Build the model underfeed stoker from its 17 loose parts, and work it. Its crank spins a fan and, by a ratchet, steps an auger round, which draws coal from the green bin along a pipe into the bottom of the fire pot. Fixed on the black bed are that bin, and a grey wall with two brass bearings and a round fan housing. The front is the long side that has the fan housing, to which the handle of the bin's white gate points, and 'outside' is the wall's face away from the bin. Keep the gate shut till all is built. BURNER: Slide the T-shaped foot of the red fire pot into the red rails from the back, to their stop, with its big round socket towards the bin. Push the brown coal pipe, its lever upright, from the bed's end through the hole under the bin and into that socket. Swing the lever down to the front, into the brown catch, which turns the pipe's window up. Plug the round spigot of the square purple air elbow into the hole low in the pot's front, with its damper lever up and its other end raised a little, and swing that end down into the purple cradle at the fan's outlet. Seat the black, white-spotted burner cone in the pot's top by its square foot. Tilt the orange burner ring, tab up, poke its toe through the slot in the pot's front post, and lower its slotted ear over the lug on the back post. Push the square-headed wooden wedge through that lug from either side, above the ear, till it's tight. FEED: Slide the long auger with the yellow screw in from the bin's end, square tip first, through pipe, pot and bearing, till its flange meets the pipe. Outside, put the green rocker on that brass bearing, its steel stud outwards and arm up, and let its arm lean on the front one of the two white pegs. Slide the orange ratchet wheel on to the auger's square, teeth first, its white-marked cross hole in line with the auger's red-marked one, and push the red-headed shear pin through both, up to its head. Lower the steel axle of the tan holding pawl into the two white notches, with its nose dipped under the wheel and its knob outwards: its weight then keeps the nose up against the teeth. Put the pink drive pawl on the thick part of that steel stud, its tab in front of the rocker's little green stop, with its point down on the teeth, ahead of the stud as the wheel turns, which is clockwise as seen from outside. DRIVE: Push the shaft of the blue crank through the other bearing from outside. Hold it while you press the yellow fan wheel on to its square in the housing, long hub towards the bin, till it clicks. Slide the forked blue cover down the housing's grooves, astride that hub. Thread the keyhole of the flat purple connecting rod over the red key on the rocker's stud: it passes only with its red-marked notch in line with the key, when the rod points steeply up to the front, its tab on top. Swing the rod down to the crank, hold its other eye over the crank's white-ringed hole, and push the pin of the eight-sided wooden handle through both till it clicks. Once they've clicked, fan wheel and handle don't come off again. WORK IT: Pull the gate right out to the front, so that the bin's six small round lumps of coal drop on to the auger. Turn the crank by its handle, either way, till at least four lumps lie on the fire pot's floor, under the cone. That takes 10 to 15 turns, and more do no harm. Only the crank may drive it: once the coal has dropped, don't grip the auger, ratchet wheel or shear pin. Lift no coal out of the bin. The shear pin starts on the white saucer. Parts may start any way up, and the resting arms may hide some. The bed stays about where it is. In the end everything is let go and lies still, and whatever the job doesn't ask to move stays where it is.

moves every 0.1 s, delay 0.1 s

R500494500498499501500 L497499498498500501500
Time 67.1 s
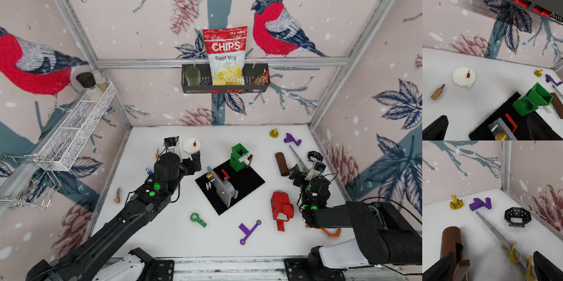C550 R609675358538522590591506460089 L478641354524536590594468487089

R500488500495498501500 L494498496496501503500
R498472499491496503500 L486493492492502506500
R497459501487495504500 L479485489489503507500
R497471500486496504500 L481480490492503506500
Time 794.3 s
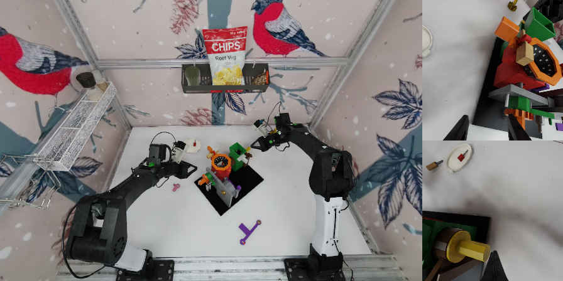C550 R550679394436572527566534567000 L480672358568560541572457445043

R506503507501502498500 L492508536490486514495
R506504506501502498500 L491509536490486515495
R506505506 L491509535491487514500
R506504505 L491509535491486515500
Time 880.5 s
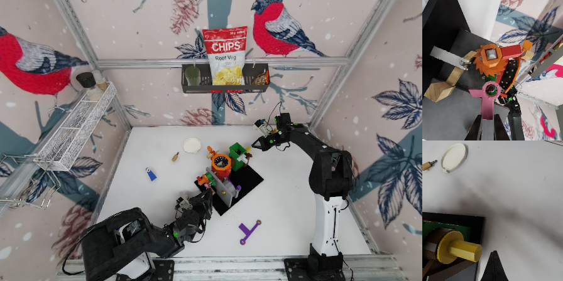C550 R552680395437573529568532567000 L499671331543515589473408528012

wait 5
L501501500
hold
L503501501
L504500501
L504499502
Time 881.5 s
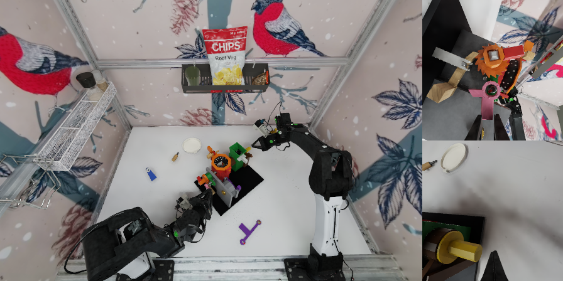C550 R552680395437573529568532567000 L499673331543516589474408529012

L505497503
L504496503
L504497502
L503497502
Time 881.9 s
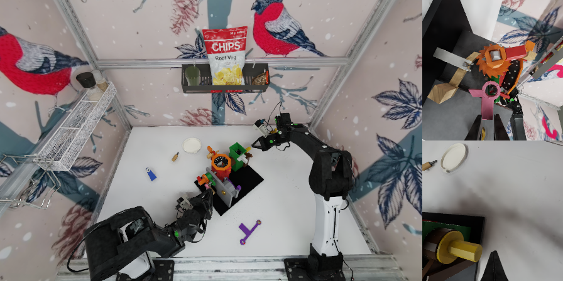C550 R552680395437573529568532567000 L499672332543516589474408529012

L504497502
L504497502
L503497502
L503497502
L503497502
L503497502
L503497502
L503498501
L502499500
hold
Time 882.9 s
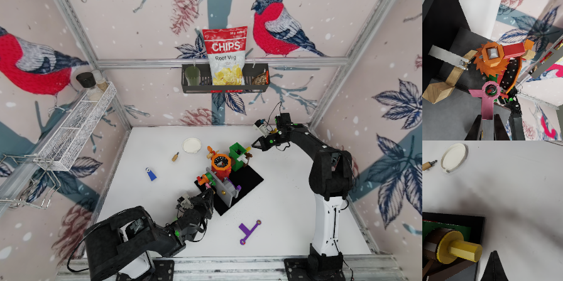C550 R552680395437573529568532567000 L500672332543515589473408528012

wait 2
L501501501500501502490
L502501501501501502490
L503500502502501503490
L504500502503501503490
L503499502503501501490
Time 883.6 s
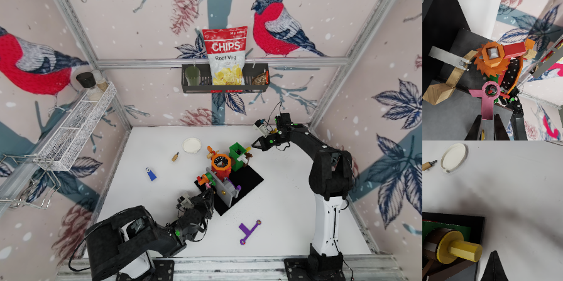C550 R552680395437573529568532567000 L500672332543516589476407528012

L501497502
L501496501
L501496500
L501497500
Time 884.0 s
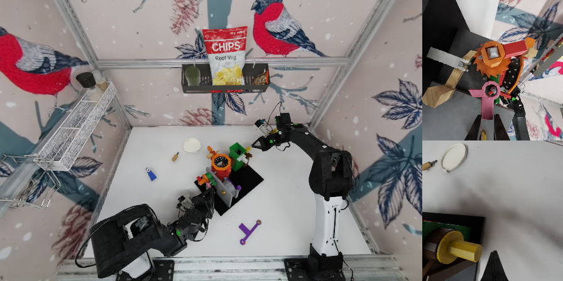C550 R552680395437573529568532567000 L501672333543515589477406527012

L501497500
L501498500
L501498500
L500498500
L500498500
hold
L501498500
L501498500
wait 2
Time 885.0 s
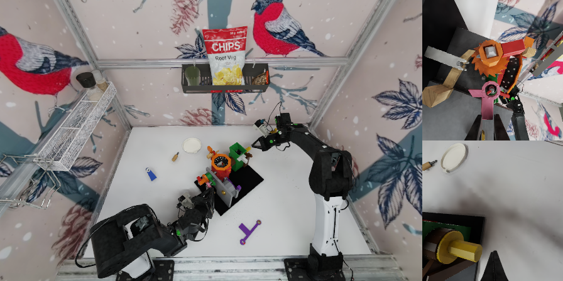C550 R552680395437573529568532567000 L501672333543514589476406526012

hold
hold
hold
hold
hold
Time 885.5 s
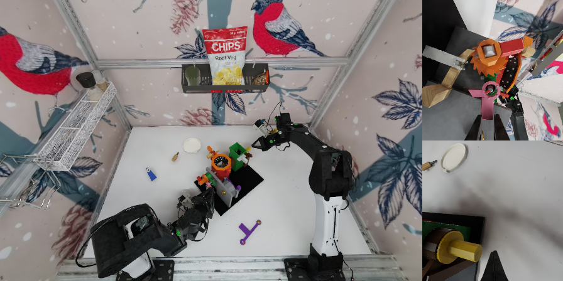C550 R552680395437573529568532567000 L501671333543513589476406526012

L500501500
L500501501
hold
hold
hold
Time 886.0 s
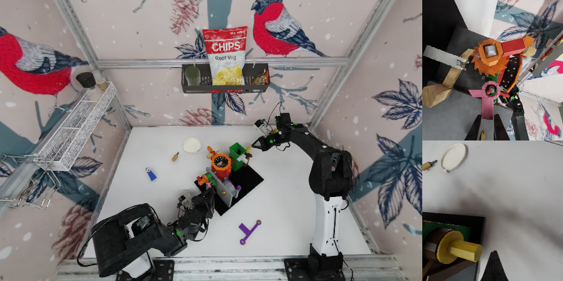C550 R552680395437573529568532566000 L501672333544513589476406526012

hold
hold
hold
L500500502
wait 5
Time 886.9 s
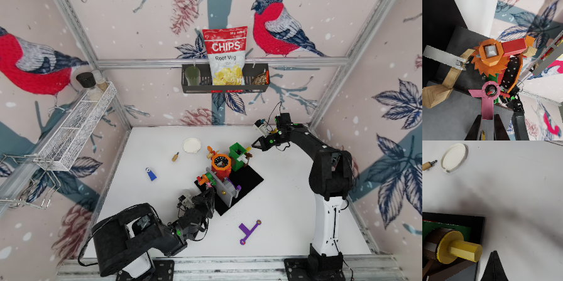C550 R552680395437573529568532566000 L501672333544513589476406526012

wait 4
L500500501
L501500501500500501490
L502500502
L503501502
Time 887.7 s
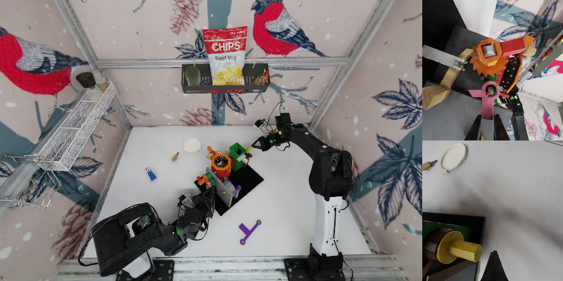C550 R552680395437573529568532566000 L501671333544513589476406526012

L502502501
L501502500
hold
hold
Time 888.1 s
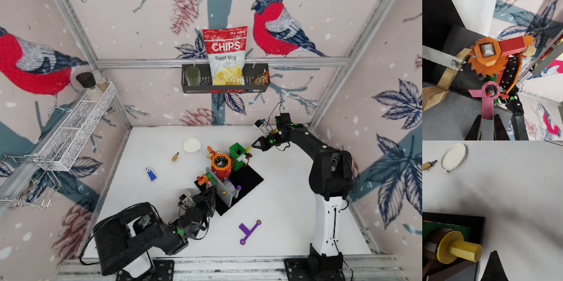C550 R552680395437573529568532566000 L502671334544513589476406525012

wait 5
L500500500
L499499501500500502490
L498496502
L497494503501500502490
L496493504
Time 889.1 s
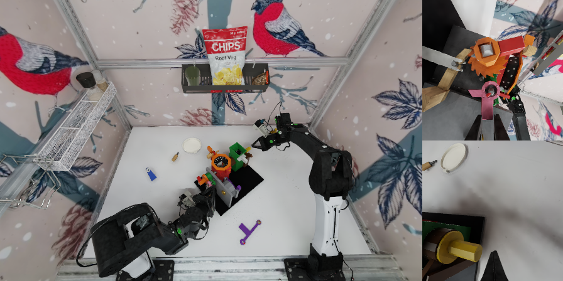C550 R552680395437573529568532566000 L502671334544514589478406526012

L497493503
L498494502
L498494502
L498494502
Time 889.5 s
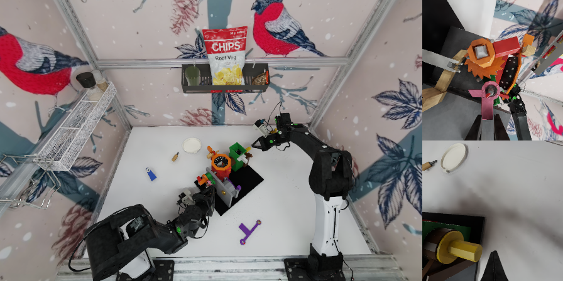C550 R552680395437573529568532566000 L502671334545515588480406526012

L498494502
L497494502
L497494502
L497494502502499498490
L497494502502499498490
